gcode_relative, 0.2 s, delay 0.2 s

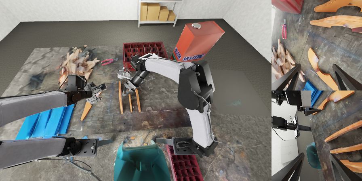R 293 58 191, -45 62 -64, 66 -26 -71, 64. L 325 264 132, 51 -19 -84, -81 -42 -40, 81. Camera 50 9 683, 46 -2 -89, -1 -100 2

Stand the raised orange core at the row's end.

T2 G91 G1 X2.8 Y20.9 Z-9.9 A-1.3 B4.2 C6.5 S82.4
